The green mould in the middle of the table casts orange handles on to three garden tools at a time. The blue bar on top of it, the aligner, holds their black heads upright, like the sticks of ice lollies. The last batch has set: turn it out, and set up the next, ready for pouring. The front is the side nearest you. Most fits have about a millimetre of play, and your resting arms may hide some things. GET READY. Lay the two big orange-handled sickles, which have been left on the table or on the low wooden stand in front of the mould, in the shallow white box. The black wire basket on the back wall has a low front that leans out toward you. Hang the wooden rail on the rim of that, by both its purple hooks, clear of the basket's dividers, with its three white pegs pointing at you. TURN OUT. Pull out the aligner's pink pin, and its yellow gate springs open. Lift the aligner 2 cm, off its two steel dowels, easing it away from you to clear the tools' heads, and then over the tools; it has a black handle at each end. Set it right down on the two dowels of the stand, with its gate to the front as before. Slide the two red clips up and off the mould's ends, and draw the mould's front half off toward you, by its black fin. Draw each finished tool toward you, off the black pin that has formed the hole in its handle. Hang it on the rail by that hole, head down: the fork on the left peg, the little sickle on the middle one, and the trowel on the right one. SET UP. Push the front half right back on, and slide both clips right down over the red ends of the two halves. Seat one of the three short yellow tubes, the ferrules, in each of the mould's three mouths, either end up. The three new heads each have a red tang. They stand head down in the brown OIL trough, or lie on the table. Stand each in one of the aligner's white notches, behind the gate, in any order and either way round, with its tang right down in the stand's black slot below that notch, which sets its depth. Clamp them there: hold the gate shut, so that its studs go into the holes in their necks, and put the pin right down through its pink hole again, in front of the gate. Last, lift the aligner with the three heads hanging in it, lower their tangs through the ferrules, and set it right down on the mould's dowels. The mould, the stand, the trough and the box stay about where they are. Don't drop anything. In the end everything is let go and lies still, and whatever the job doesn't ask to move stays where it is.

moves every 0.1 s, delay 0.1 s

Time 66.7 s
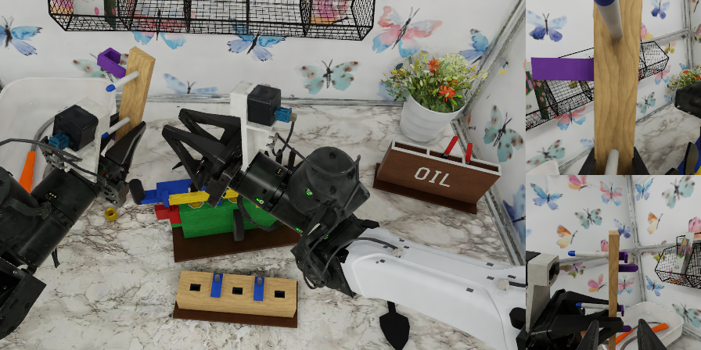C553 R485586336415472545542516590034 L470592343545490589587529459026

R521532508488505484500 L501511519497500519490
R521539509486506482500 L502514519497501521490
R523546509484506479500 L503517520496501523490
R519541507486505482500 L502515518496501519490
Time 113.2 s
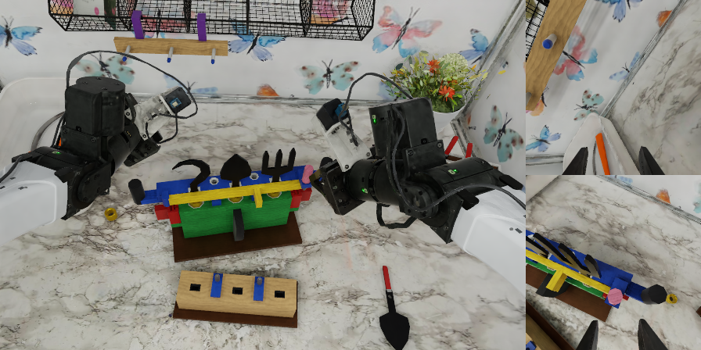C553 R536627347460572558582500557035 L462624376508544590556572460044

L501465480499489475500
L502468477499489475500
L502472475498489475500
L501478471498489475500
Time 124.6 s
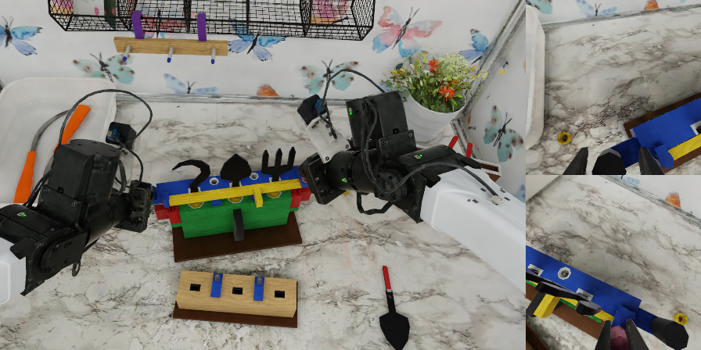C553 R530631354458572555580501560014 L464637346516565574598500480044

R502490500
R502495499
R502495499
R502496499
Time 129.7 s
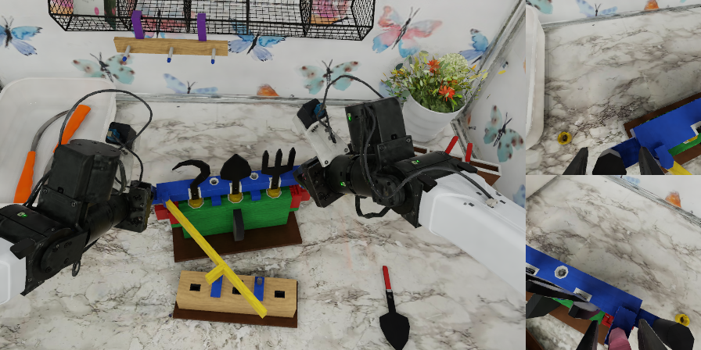C553 R531634354458571556580500560035 L464637346516565574598500480044

R501502499
hold
hold
hold
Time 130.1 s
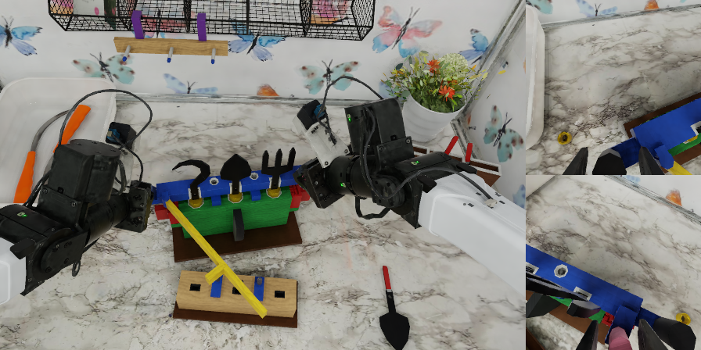C553 R531634354458571556580501560035 L464637346516565574598500480044

R505491495
R508482490
R511473485
R513464481
R518465494503501501507
R520470505504501502507
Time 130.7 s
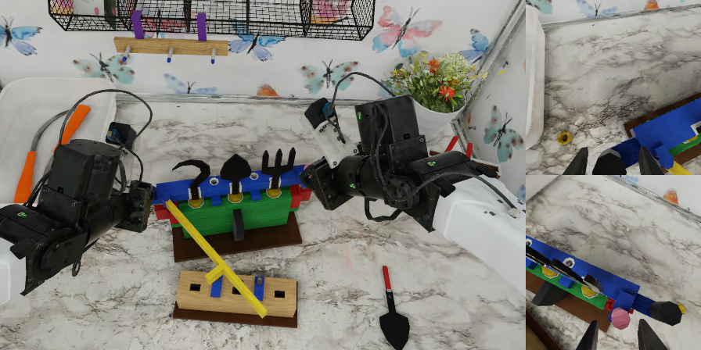C553 R533628350459571556581501559037 L464637346516565574598500480044

R516481508503500502500
R511494507502499502500
R506501505502497502500
R505504506503497502500
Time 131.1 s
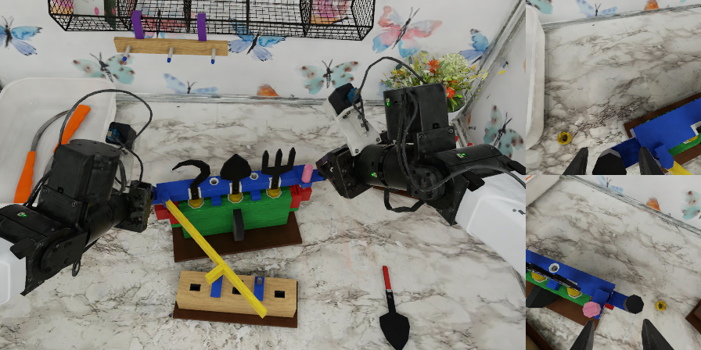C553 R539624353460569560583501555042 L464637346516565574598500480044

R505507507503498502500
R503506507503498501500
R501504507503497501500
R502504507503497501500
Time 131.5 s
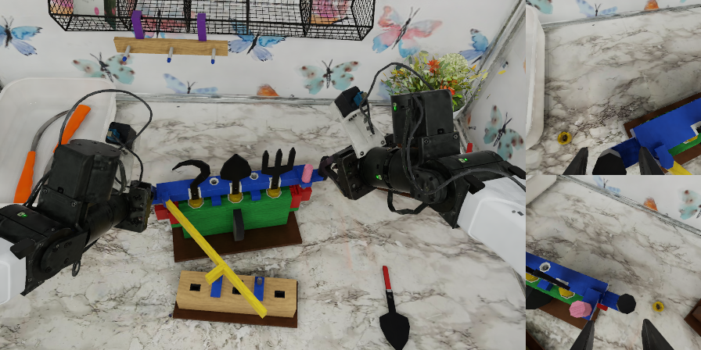C553 R542626355459568561584501555042 L464637346516565574598500480044

R502507507502497501500
R502508506502498501500
R500506505501497501500
R499504503501497501500
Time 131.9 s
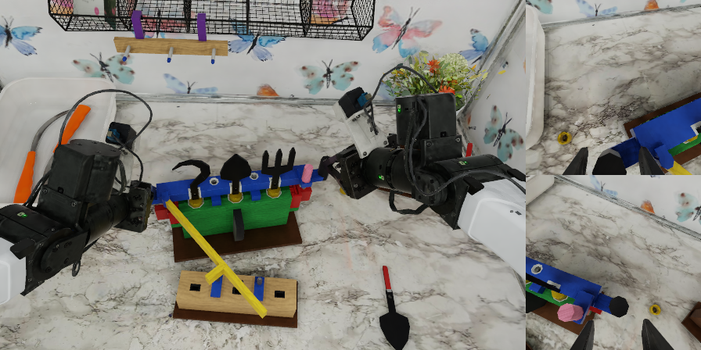C553 R543627356459566563584501554042 L464637346516565574598500480044

R498502503501497501500
R498502502
R498502501
R498503501
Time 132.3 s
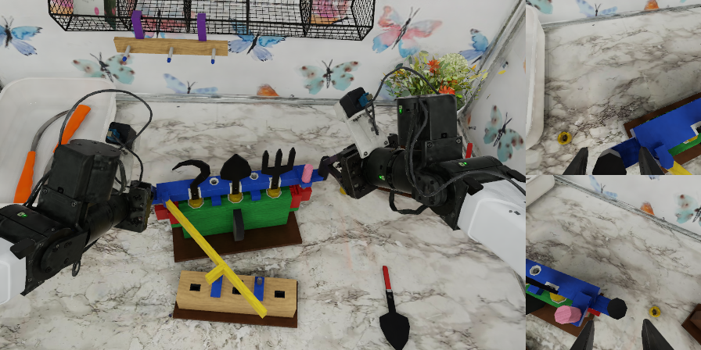C553 R543627357458565563584501554042 L464637346516565574598500480044

R498503501
R498503501
R498503500
R498503500
R498503501
R498503500
R498503501
R498503501
R498503501
R498503500
R498503500
R499503501
R499503501
R499503501
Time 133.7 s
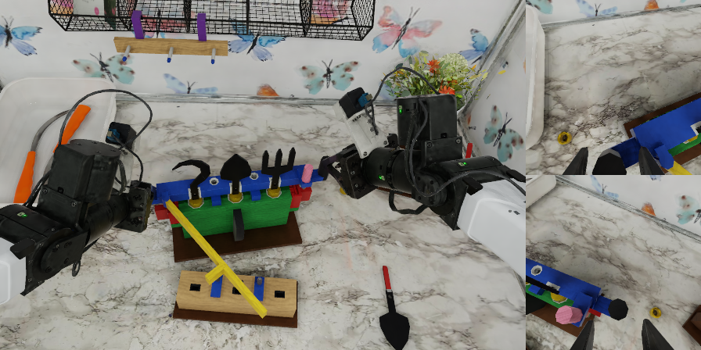C553 R543628357457565563583501555042 L464637346516565574598500480044

R499502500
R499502500
R499502500
R499502500
R499502500
R497508504
R496514507
R495518509
R495516508
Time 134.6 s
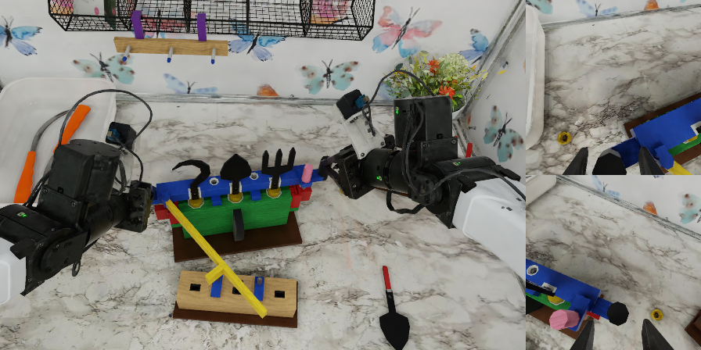C553 R543631358457565562583501556042 L464637346516565574598500480044

R495511508
R497504506
R497503506
R497504505
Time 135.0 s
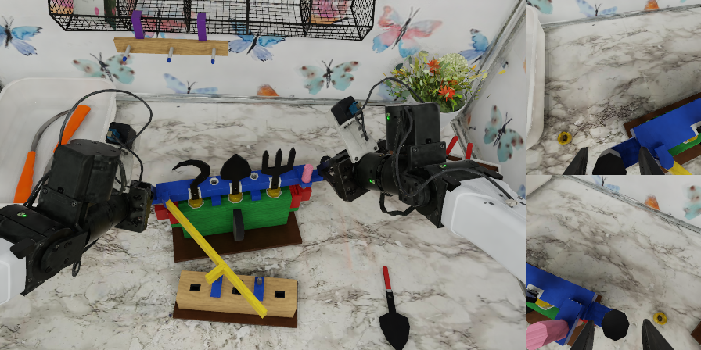C553 R542635360457566562583501556042 L464637346516565574598500480044

R497506505
R496508504500501499500
R496508504
R497505503
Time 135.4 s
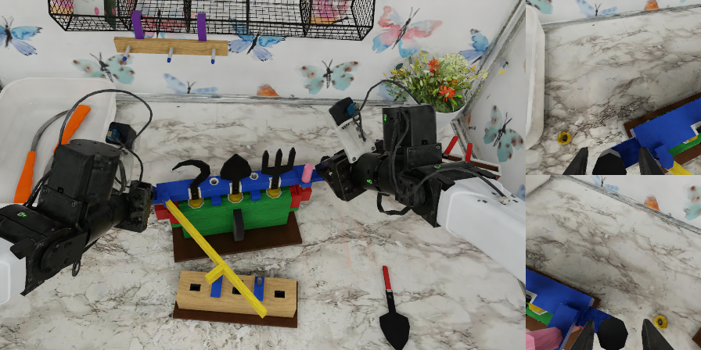C553 R542637361457565562583501556042 L464637346516565574598500480044

R497503502
R498501501
R498501501
R498501500
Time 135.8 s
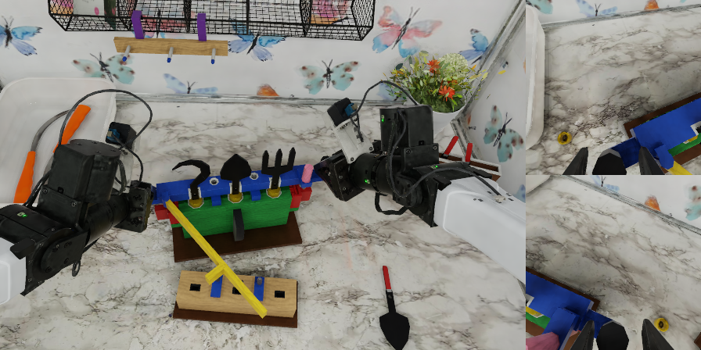C553 R541637362457565562583501556042 L464637346516565574598500480044

R498501500
R498502500
R499502500
R499502500
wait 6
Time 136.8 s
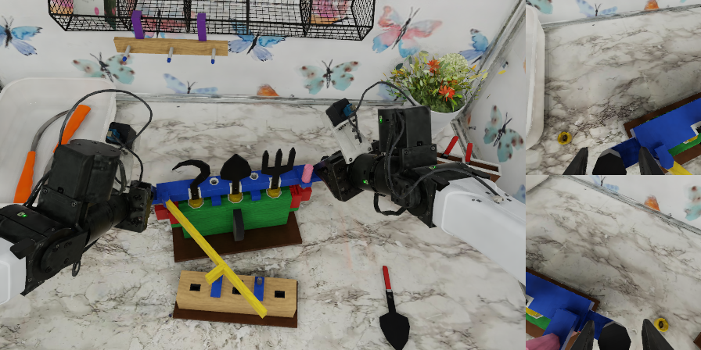C553 R541638362458565563583500556042 L464637346516565574598500480044

hold
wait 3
L498500501500499500500
L496500501500498500500
L497500501
